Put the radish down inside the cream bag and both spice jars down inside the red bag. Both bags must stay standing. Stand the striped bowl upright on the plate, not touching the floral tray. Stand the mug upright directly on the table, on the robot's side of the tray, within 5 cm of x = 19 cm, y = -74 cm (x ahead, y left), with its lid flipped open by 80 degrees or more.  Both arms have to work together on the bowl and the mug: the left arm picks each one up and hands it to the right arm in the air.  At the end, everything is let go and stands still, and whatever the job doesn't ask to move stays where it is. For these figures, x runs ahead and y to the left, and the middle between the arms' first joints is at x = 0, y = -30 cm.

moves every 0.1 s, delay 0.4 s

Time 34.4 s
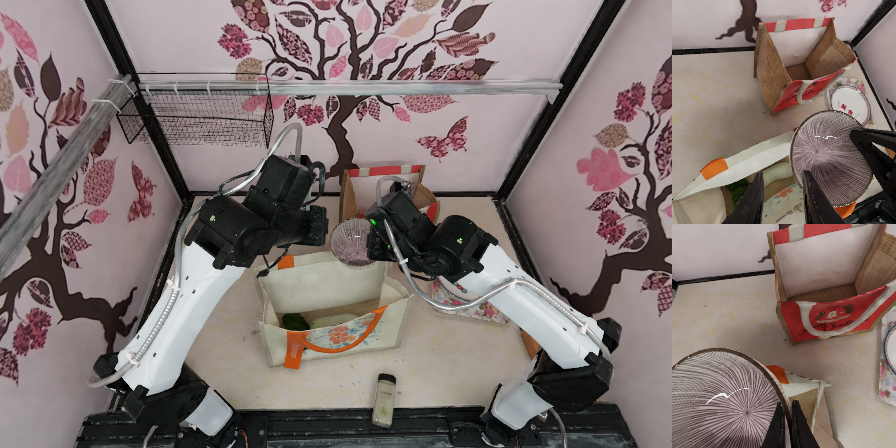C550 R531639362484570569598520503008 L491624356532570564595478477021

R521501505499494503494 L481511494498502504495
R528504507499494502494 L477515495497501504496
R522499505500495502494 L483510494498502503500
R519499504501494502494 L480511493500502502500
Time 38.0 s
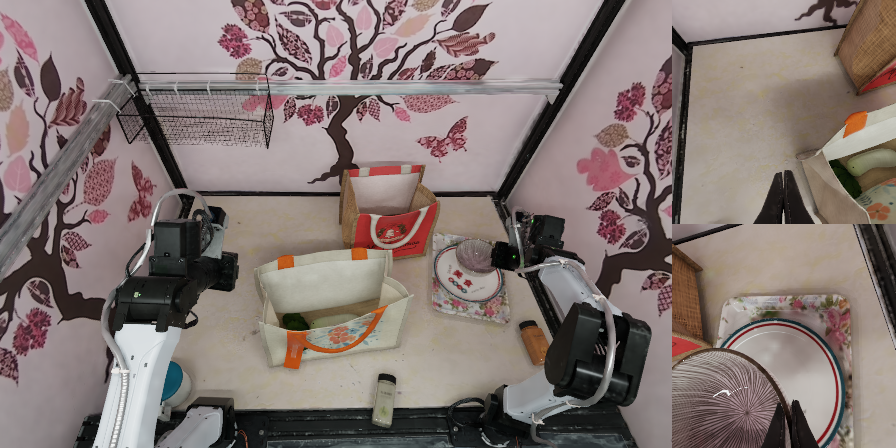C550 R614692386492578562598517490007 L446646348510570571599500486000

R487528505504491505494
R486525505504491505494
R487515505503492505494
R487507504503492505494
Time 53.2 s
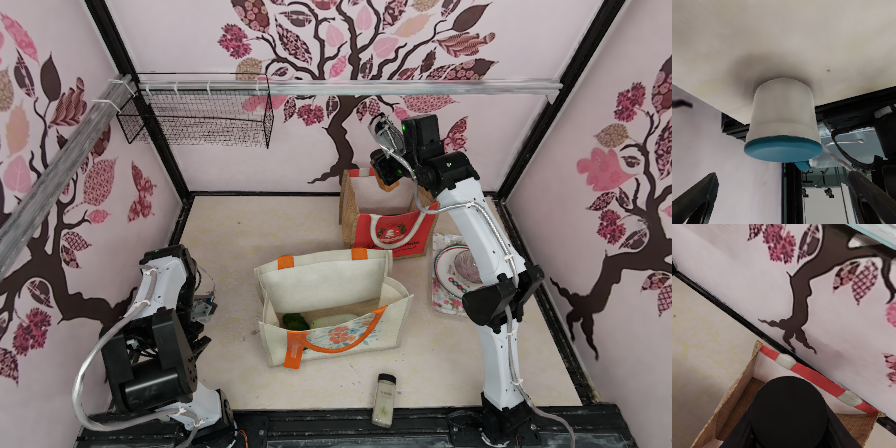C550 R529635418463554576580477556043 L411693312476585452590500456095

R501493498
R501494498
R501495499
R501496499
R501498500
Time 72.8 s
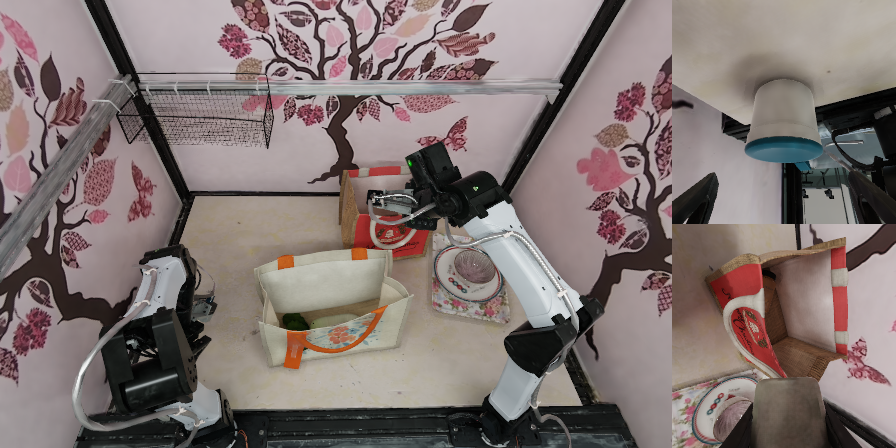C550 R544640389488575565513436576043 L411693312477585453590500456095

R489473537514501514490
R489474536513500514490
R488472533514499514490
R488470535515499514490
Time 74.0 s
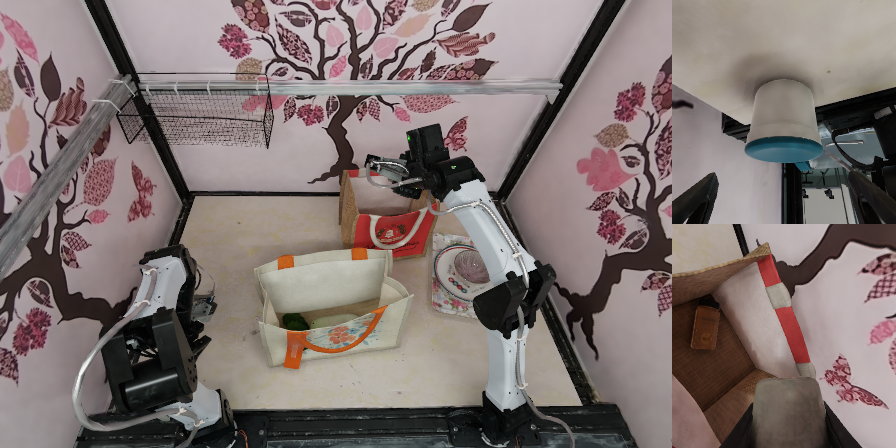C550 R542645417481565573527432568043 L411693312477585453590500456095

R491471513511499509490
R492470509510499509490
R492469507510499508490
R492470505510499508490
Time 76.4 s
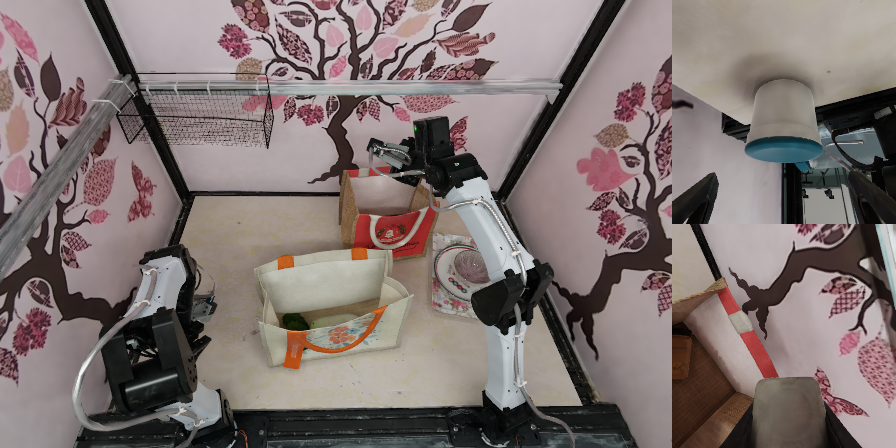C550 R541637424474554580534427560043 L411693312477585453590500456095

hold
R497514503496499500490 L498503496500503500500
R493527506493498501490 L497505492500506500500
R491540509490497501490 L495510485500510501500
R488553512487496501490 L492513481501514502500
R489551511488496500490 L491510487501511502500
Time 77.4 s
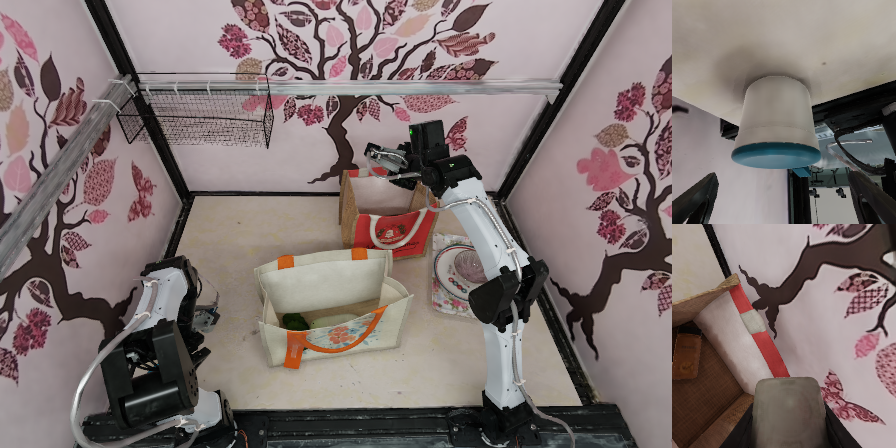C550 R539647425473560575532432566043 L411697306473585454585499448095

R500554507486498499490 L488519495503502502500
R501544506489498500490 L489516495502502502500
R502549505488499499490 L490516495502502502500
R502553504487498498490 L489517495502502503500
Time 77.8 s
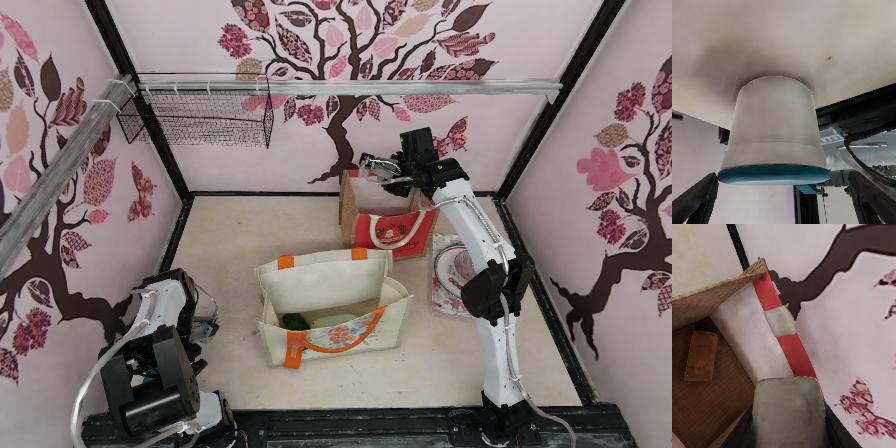C550 R537657426472567569531438572043 L409701304472585455584498445095

R501549503488498498490 L491514495502502503500
R501557503486498497490 L492508498502502502500
R503558502486498497490 L494503503502502503500
R502545502489498498490 L495501502502501502500
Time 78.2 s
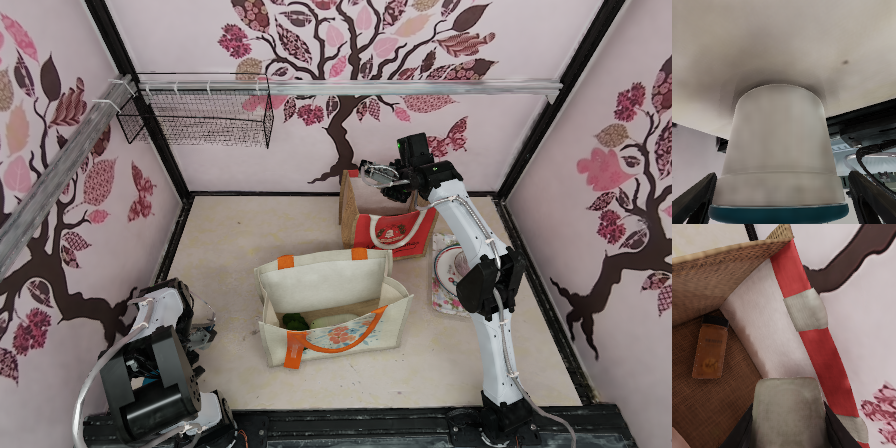C550 R538665428472571564530443577043 L407707301472585455584499445095

R503549501489497497490 L496501501
R503552501489497496490 L497501500
R502545501491497497490 L497501500
R502550501490496496490 L498500499500500501491
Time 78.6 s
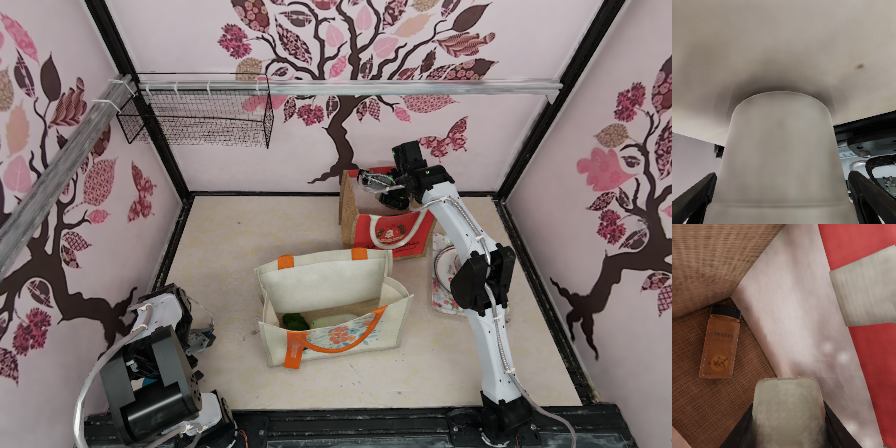C550 R538678429474578556528450582043 L406709301471585456583500445095

R503552501490496496490 L499500499500500501491
R503553501490496496490 L500500499499500501482
R504553499489497496490 L500500499500500500482
R503541498491497497490 L500500500500500500482
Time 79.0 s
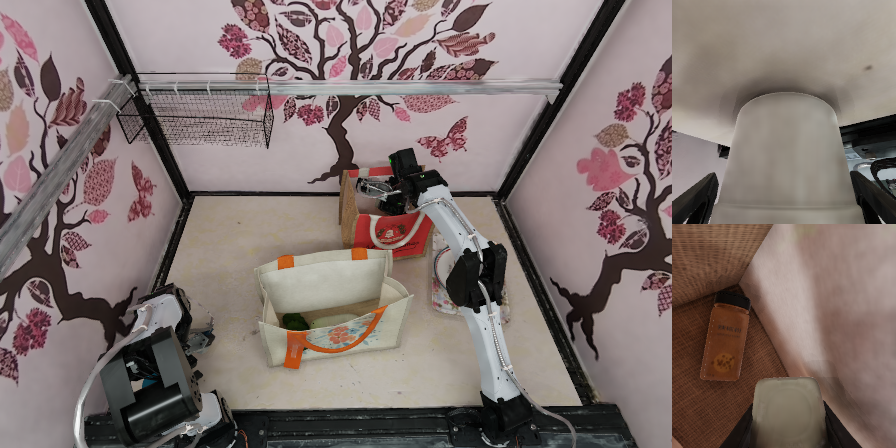C550 R539687429476582552526454585043 L405709301470585457583501444092

R502528497493498498490 L500500500500500500491
R502520496495498499514 L500485500500500500491
R502516497496498499512 L501470499500500500491
R502517497496498499509 L501471499
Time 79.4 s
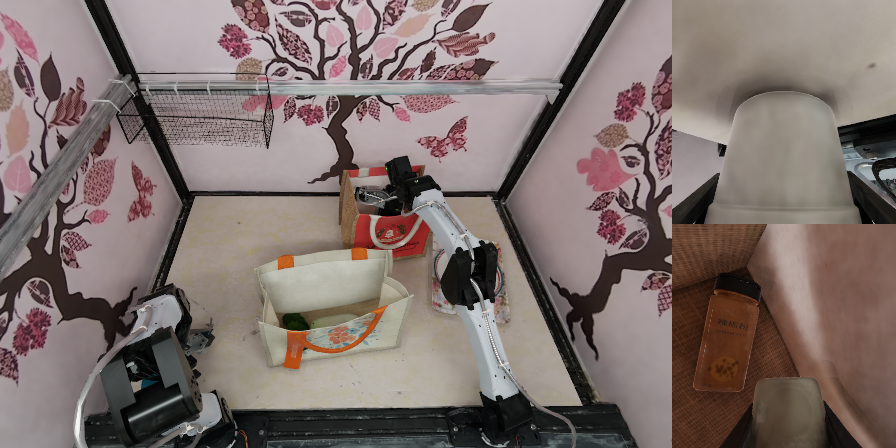C550 R539698431478586547523458588043 L405709301470585457583501444085

R502518496495498499500 L503465505504498502490
R502517496495499499500 L507463507506496502490
R502517496495499499500 L508460510508494503490
R500500495498500501500 L512459515514492503490
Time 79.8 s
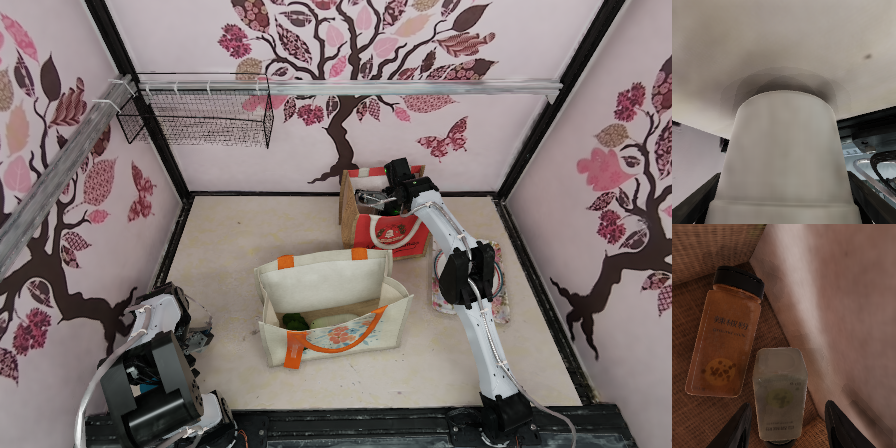C550 R539698431478586546522458588054 L404704302468586459583504444085

R499480495501501503500 L516462515517489503490
R497458495506501505500 L520464516520488502490
R497439496509502506500 L522464518522486501490
R495423497513503508500 L523466518523486499490
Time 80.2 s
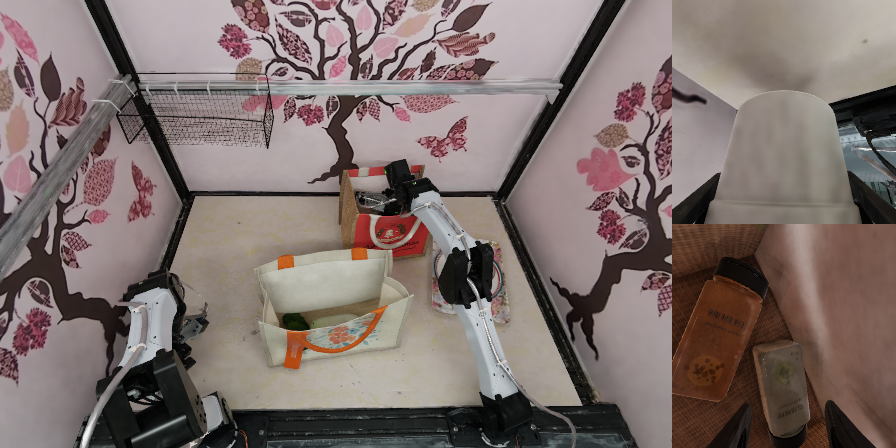C550 R540702430479588543521461589054 L404693306465587466584514447085

R494413499516503509500 L523468519524485498490
R492413497517503509500 L524469518524485496490
R491418496518503508500 L524469519525485495490
R492425495517503507500 L525468519526485494490
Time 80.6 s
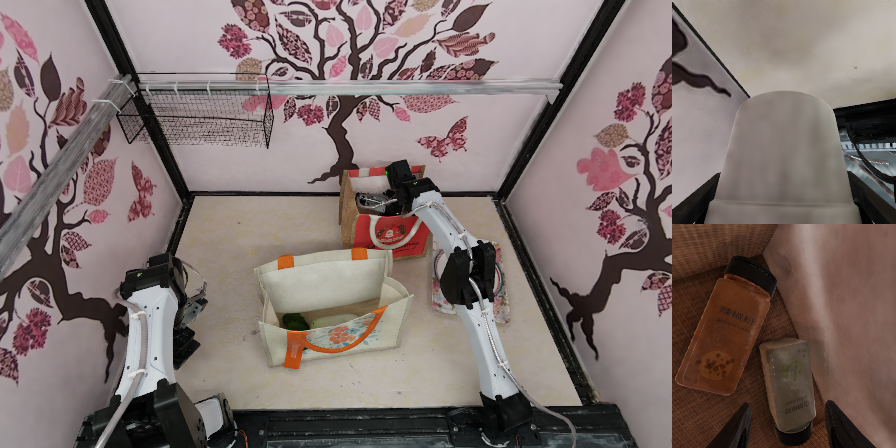C550 R540696429477586545522460589054 L409682312463591483587527459085

R493427495518503506500 L525468520526486493490
R494425494519503505500 L526467520526486491490
R496423492520504504500 L526467520526486489490
R500420491520505503500 L527466520526486488490
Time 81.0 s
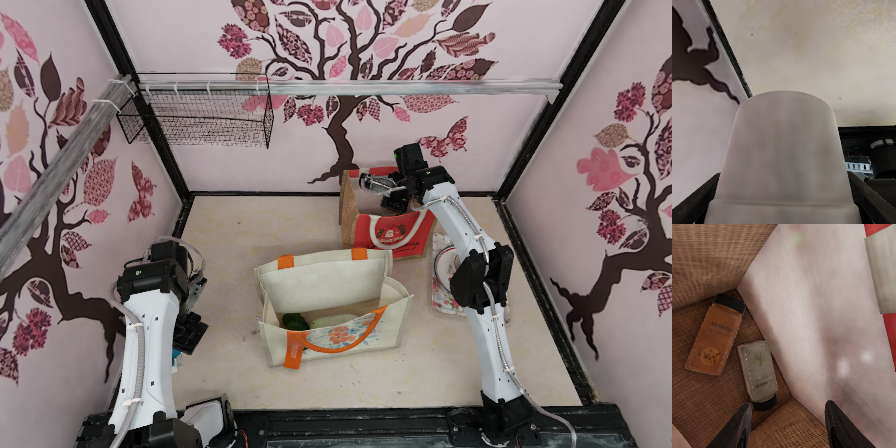C550 R540675428473578557527450582054 L416673317465594500591534477085

R504420490520506502500 L528465520527487486490
R508422485519506501500 L530464519526488484490
R510421480519505500500 L530464519526488483490
R507430469515502499491 L529467518523490483490
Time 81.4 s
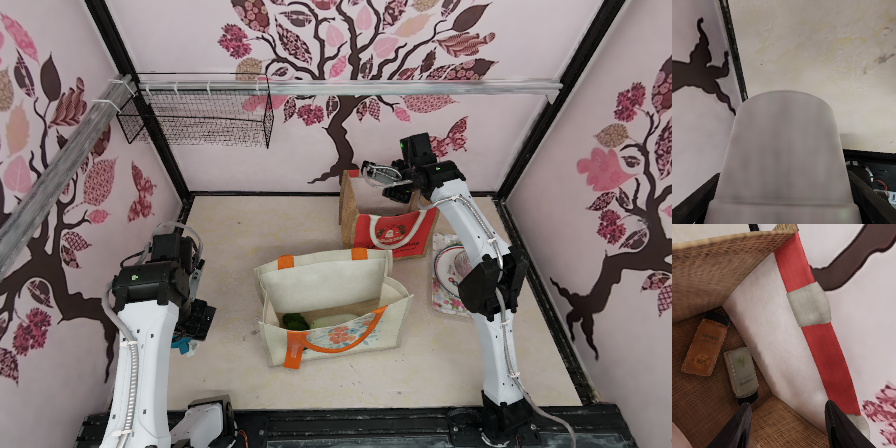C550 R539659427471569567529440574054 L423664321470594518595531495085

R503441461511500498491 L526471517520491483490
R499453455507498498495 L524472517518492483490
R499468465504498498500 L518477516515494487490
R499477463501497497493 L520475516515495486490
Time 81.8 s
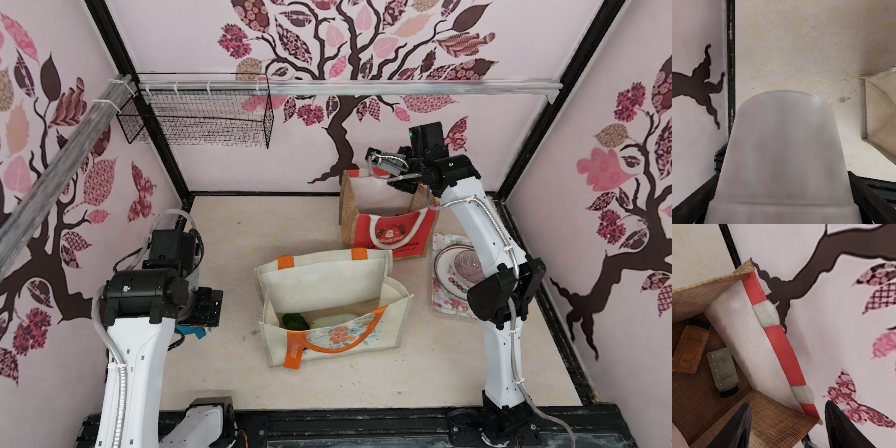C550 R541642422473560575531431566051 L431655325479591536598519510085

R500482459499496497493 L522474517515496485490
R498483450498494496500 L526470519517496484490
R498481457499495497500 L522474517515497486490
R498478456500494498500 L523475518514497485490
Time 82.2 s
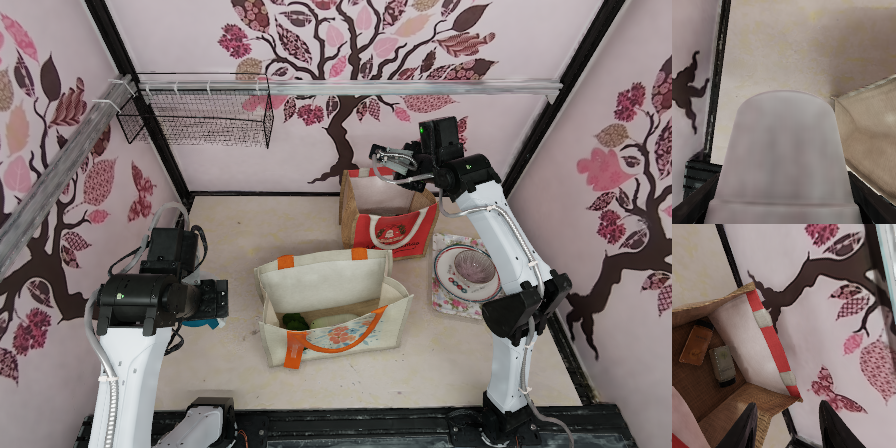C550 R541632412471557577528428564043 L435651326486589543598507518085

R499481454499494499500 L525474518513496483490
R497485447498492498500 L529471519514497481490
R497486455499493499500 L525474518513498484490
R497485455499492500500 L527476518510498483490
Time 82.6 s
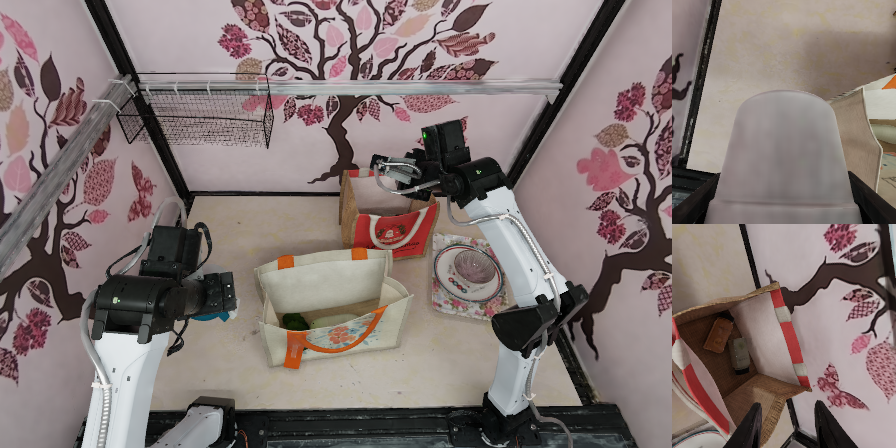C550 R540631401469562572521430568040 L441647328493587549598495521085

R497487454498491500500 L531477518509498482490
R497490448497490499500 L535475519509499479490
R496490456498492500500 L529478517509499482490
R498490454498491500500 L530479516507498482490
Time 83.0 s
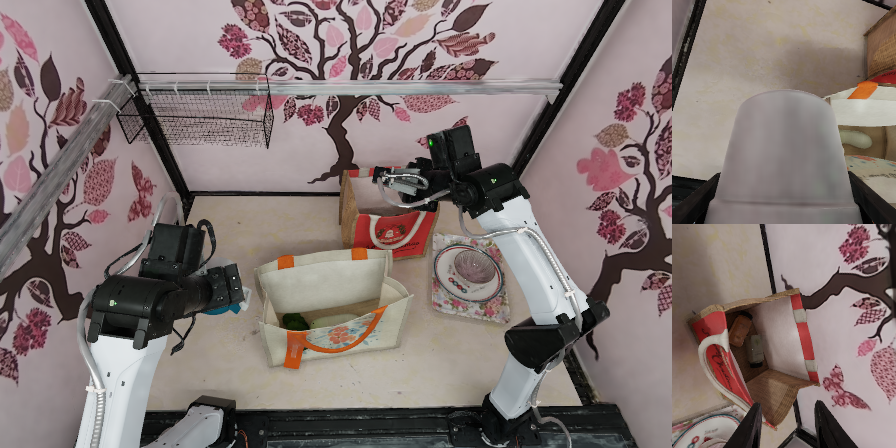C550 R540628389466565568515432572040 L446644329502584554596483524085

R499491453498491500500 L535478516506499481490
R499493447497489500500 L540478518505499479490
R498492456498491501500 L532480517505499482490
R499492455499490501500 L533480516503499482490
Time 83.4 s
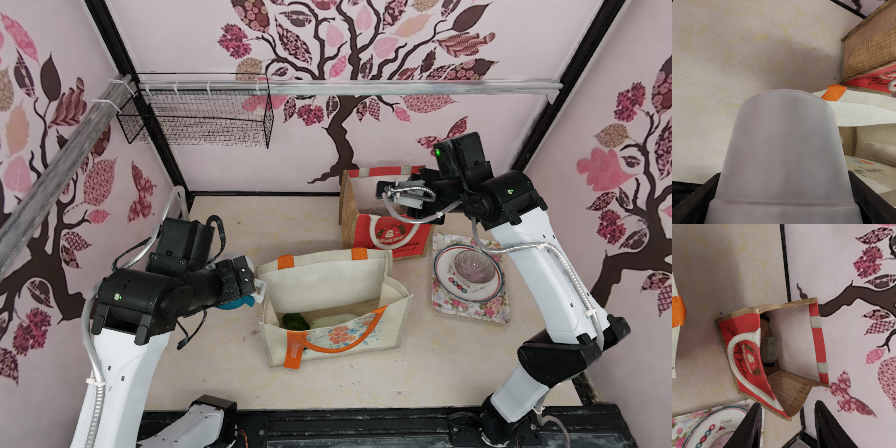C550 R539627377461568563508435575040 L453642331512583555592470526085

R500494453498490501500 L536480515502499481490
R500496447497488500500 L542480515501500479490
R500494457498490501500 L535482513502499482490
R501494456499490502500 L537482513501499481490
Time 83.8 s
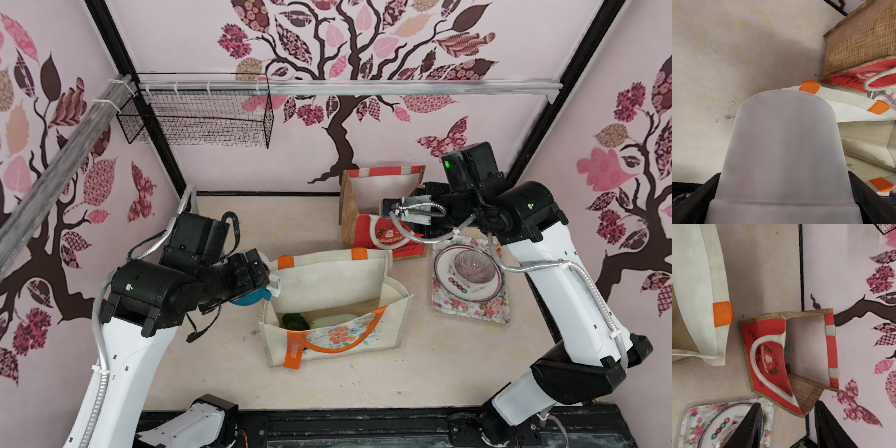C550 R539625365456570557501437578040 L461641333521582553587460528085

R502496454498489502500 L540482512500498480490
R501498448497487501500 L546482513498499479490
R502495450498488502500 L552484513495498478490
R503496455498489502500 L556484513493497477490
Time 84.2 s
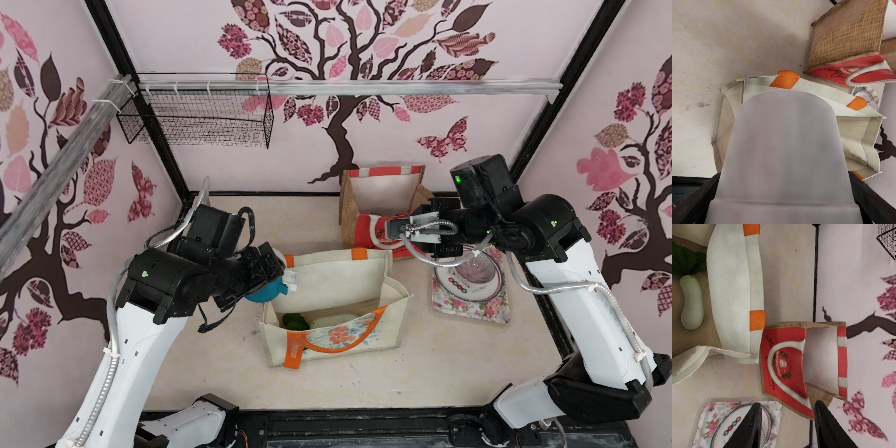C550 R539625353450571550493439579040 L469641334530582549581451532085

R503498465498491502500 L550483511494497479490
R502499477499494501500 L550483510494497479490
R501500486499496501500 L552482509493496478490
R501500490 L550483508493497479490
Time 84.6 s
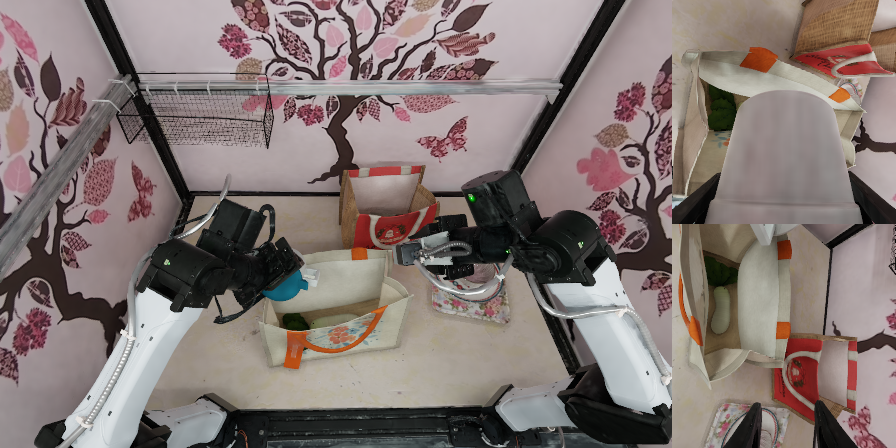C550 R539624340444572542484441579040 L481642336540581542573444539085

R501500492 L550484508493497480490
R501499493 L546483507493496482490
R502499493 L544482506494497483490
R502498494 L539481506496498484490
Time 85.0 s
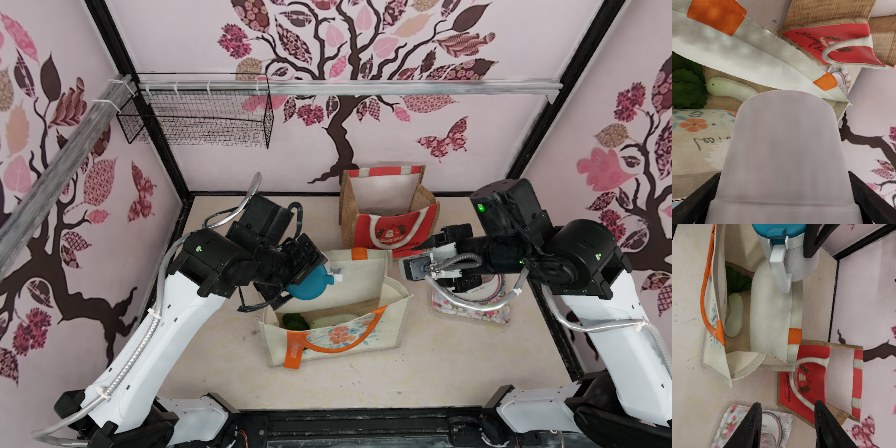C550 R539624336442572539481442579040 L494643336549580534564440549085

R501497494 L532482506498498486490
R500498497 L529482505499499487490
L527482504499500488490
L526482504500500489490
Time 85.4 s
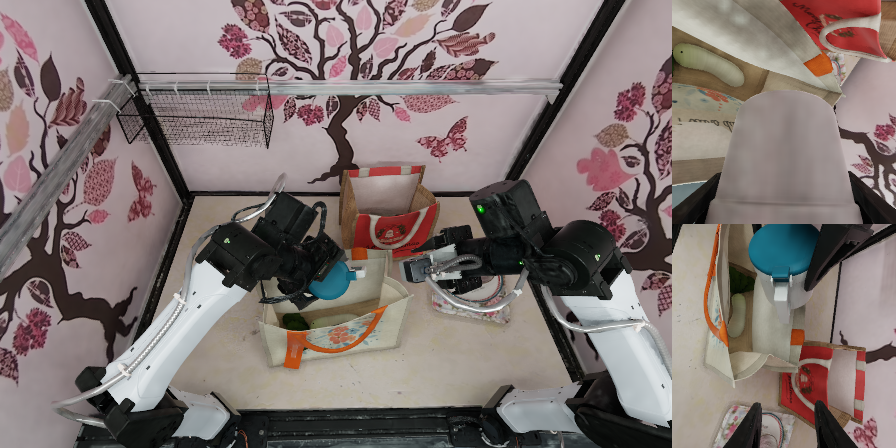C550 R540624335442572538481443580040 L503643337555579528556440558085

L525483505500501489490
L524483504500501489490
L524483504500501489490
L523482504501501490490
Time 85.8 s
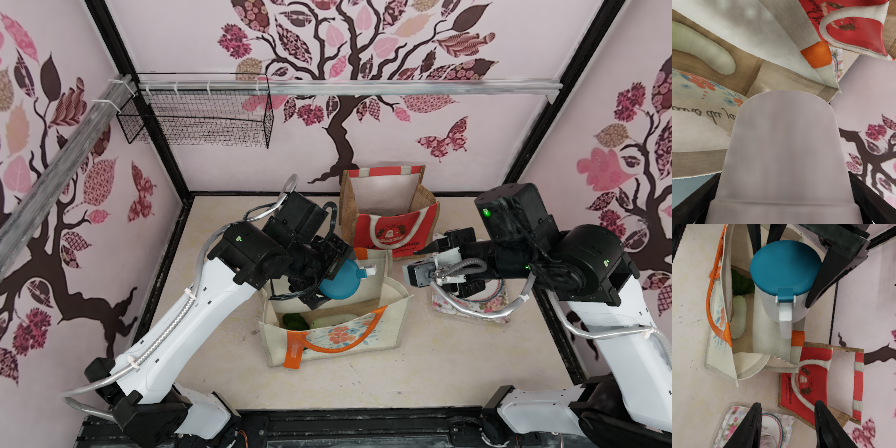C550 R540624334441571538480442579040 L507643337557578526552441562085

L521482504502502491490
L518482504503502491490
L516483504503502491490
L515483503503502492490
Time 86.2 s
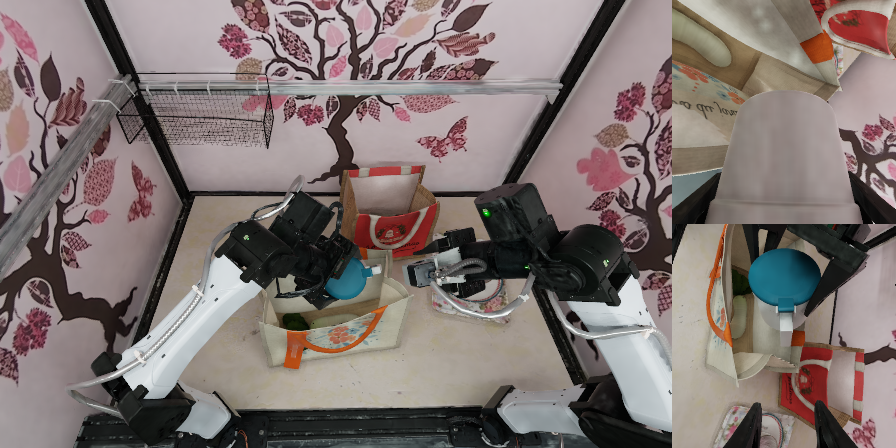C550 R540624334441571538480442579040 L510644337558577525549442565085

L514484503503503492490
L514484503503503492490
L512486503503502493490
L509490503502502495490
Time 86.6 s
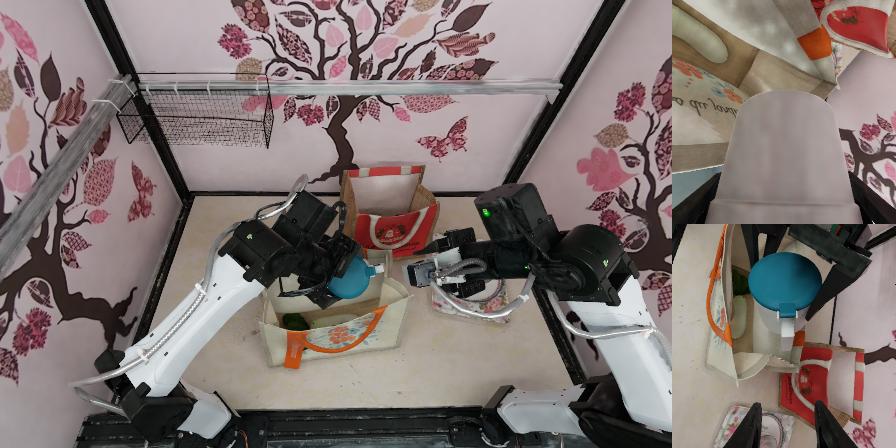C550 R540624334441571538480442579040 L511643337559577525548442565085

L505494501501501498490
L502498501
hold
hold
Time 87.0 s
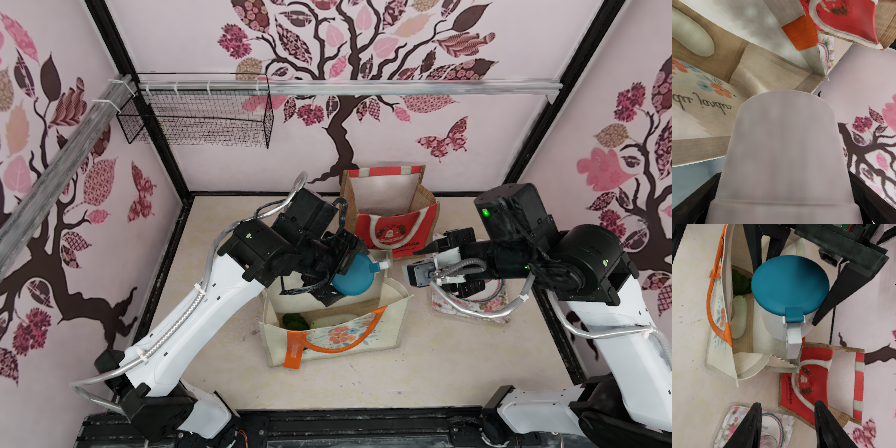C550 R540624334441572538480442579040 L514640338564573525546437563085

hold
hold
hold
hold
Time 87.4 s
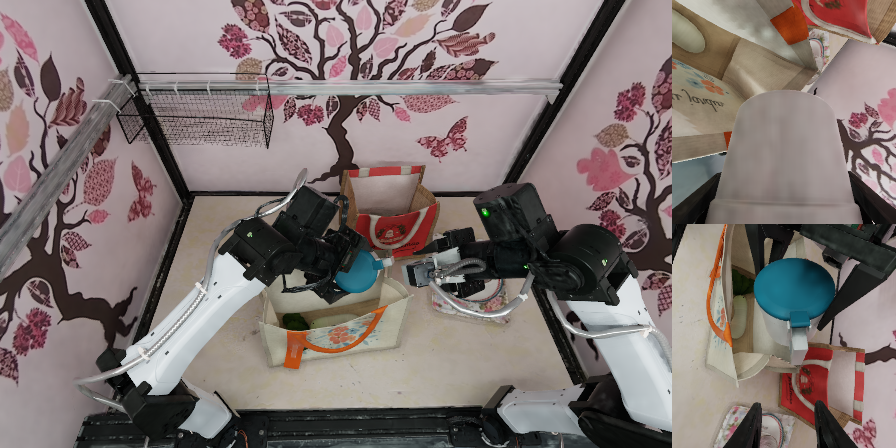C550 R540624334441571538480442579040 L515639338565572525546437562085

hold
R490504507500499496495
R481508514499498493495
R477513518500498493500
R483515516501499494500
R491512510503500496500
R494506507503500498500
R494506507503500499500
R494506507503501499500
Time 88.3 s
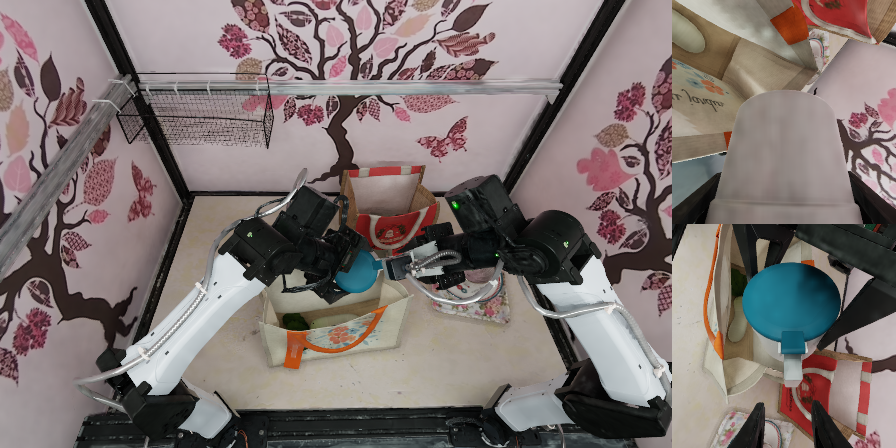C550 R532629339445576533475446580035 L515639338565572525546437563085

R494507507
R495505506
R496504506
R496506506
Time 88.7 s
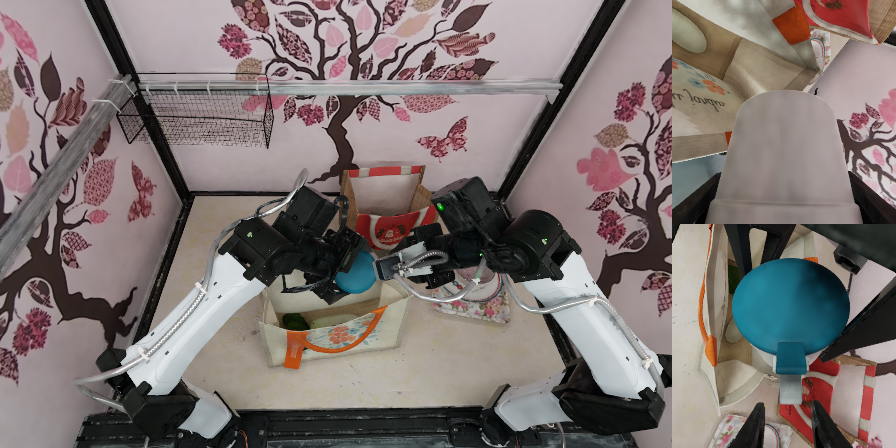C550 R530632340445577534474446580035 L515639338565572525546437563085

R495506505
R497503504
R499500503
R500499503
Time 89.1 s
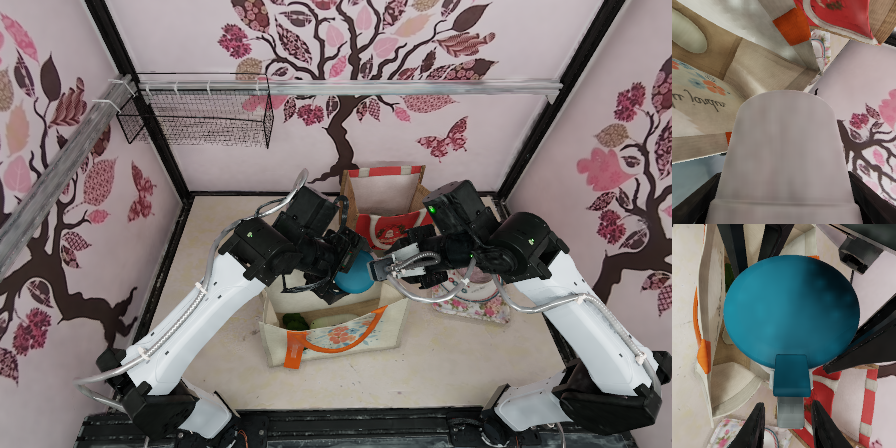C550 R529634342445576534474446580035 L514639338564572525546437563085

R501499502502501499491
R501499502501501499491
R501500501501501499482
R501500501501501499483
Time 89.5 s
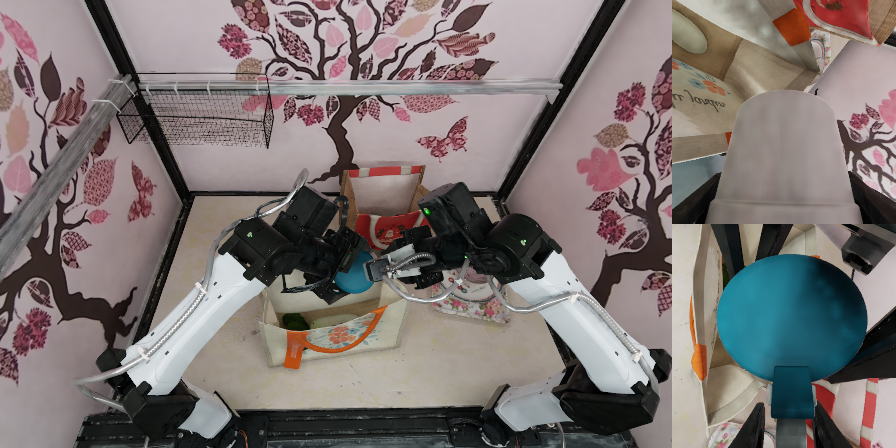C550 R527635342445576534474445579035 L514639338564572525546437563085

R501499500501501499486
R500499501501500500489
R500499500501500500494
R500499500500500500494
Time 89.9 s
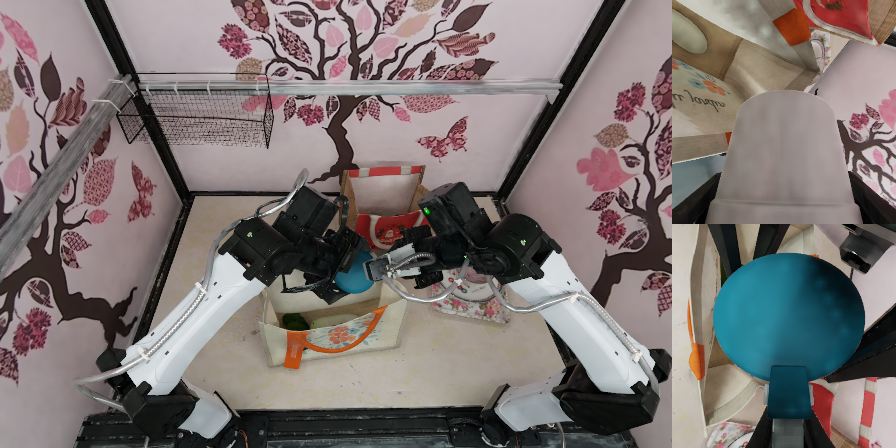C550 R528635343446576535474445579014 L514639338564572525546437563085

R500499500500500500494
hold
hold
hold
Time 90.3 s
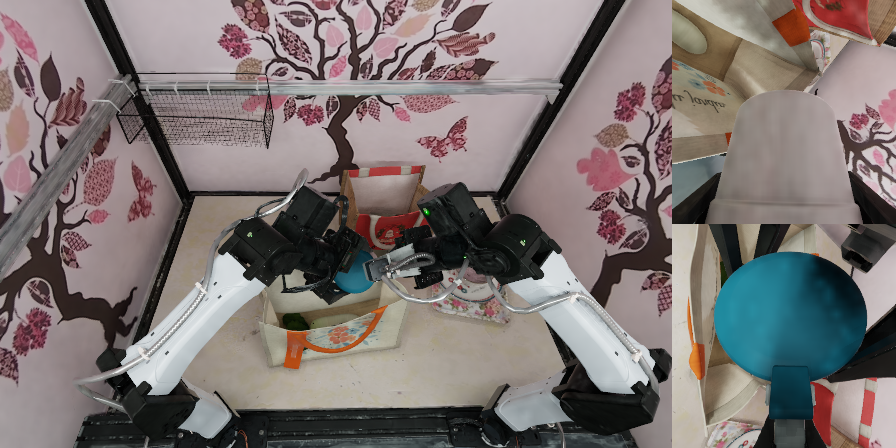C550 R528635343446576535474445579014 L514639338564572525546437563085

L500500500500500499514
L501500500500500499512
L501500500500500499509
R500497499
R501496499
R500496499 L500501498
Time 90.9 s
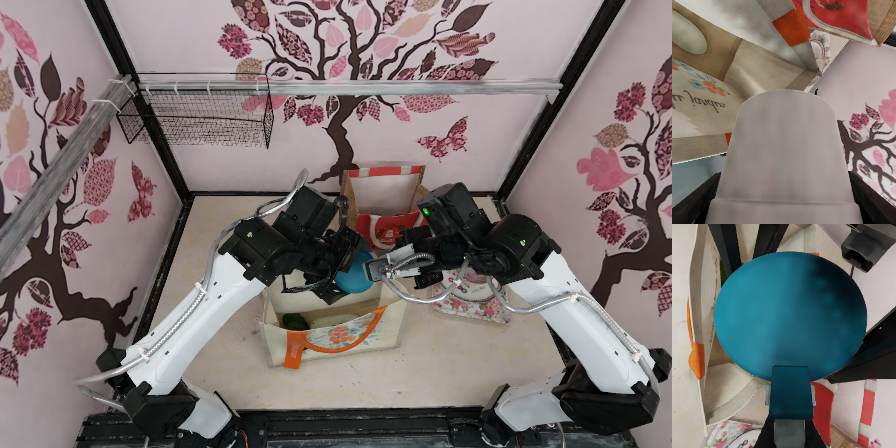C550 R528636343447577536474445579014 L515639338565572526546437562095

R500497499 L491492495
R500498499 L482481492
R500498499 L473470488
L467462486
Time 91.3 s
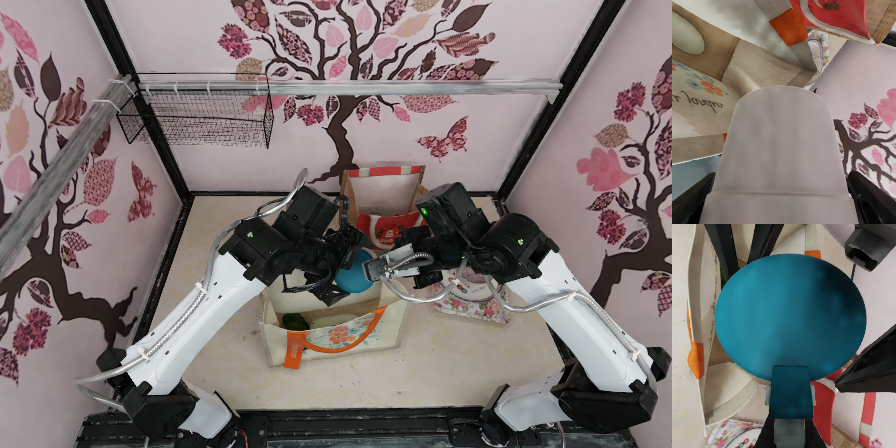C550 R528636343447577536474445579014 L515639338565572526546437562095

R500498499 L473473487
R515497502500500502490 L472481489503501503500
R529495506500501503490 L471486491505502504500
R541491507500504506490 L469489494507502506500
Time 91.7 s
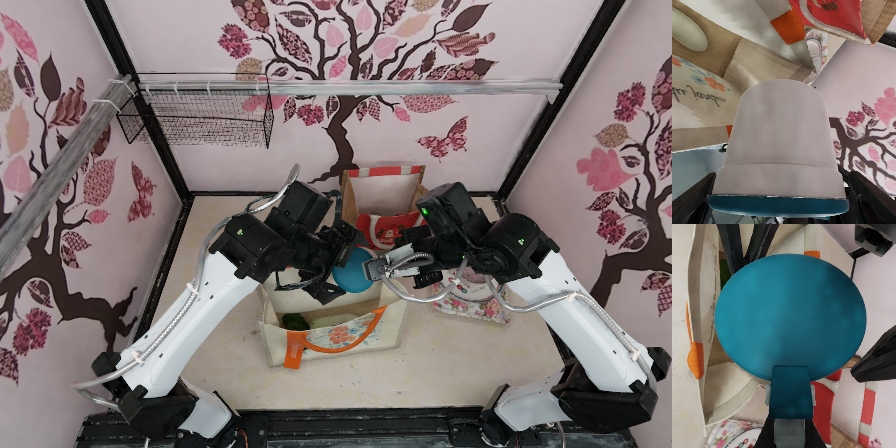C550 R528635343446576536474444579014 L510632337566571526544436563095

R544490504500506508490 L469490496509503506500
R541492499500505509490 L471492496511503506500
R525497497499502507490 L478496497508503506500
R524503497497504507490 L478499500510504507500
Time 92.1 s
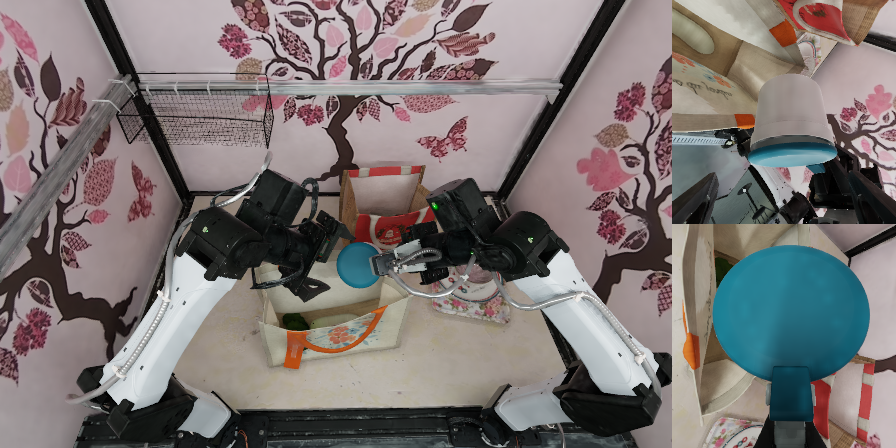C550 R535633346445574539479443579014 L503627335565570529545434560095

R527509499496506507490 L476504504511504510500
R534511500495509508490 L473506507513504511500
R537513500496512508490 L471508506514504513500
R534515498495511508490 L471510507515505514500
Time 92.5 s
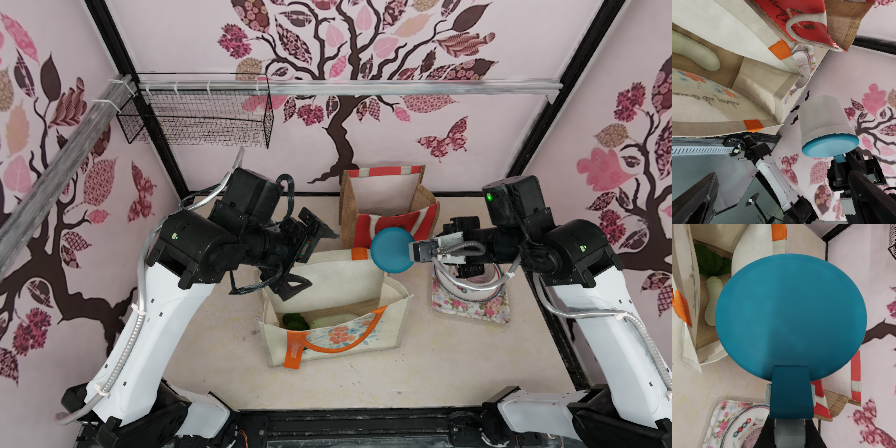C550 R547629347443569545491440580014 L496624334564570534549430553095

R529518498495510507490 L473509509515505514500
R528521498494511508490 L473510511515506515500
R528525497493511508490 L473510513516506516500
R524524497493510507490 L476509512515505515500
